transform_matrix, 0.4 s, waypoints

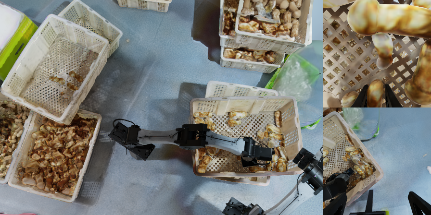R 279 -362 679, 46 -2 -89, -3 -100 1, 94. L 241 -179 347, 14 -16 -98, -76 -65 0, 27. Camera -241 -17 2209, 24 16 -96, 56 -83 0
right matrix: 0.888 -0.031 0.460 0.279 -0.024 -0.999 -0.021 -0.362 0.460 0.007 -0.888 0.679; gripper: 0.094
left matrix: 0.632 -0.762 0.141 0.241 -0.745 -0.648 -0.158 -0.179 0.212 -0.005 -0.977 0.347; gripper: 0.027

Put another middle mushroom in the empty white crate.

right matrix: 0.888 -0.030 0.460 0.279 -0.024 -1.000 -0.020 -0.362 0.460 0.007 -0.888 0.679; gripper: 0.095
left matrix: 0.636 -0.756 0.154 0.244 -0.736 -0.655 -0.172 -0.183 0.231 -0.004 -0.973 0.350; gripper: 0.025
